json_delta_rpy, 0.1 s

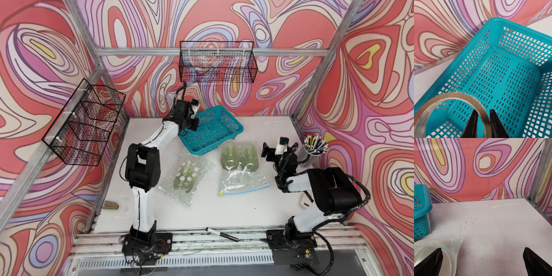R 406 -302 127, 99 -5 -16, -6 -100 -4, 90. L 538 108 172, 66 -35 -66, -46 -89 0, 12. Camera -141 67 862, 63 -2 -77, -3 -100 1

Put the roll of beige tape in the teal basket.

{"left": {"position": {"x": 3.5, "y": -23.4, "z": -3.0}, "rotation": {"roll": -0.3, "pitch": -0.2, "yaw": -4.2}, "grip": 0.00}}
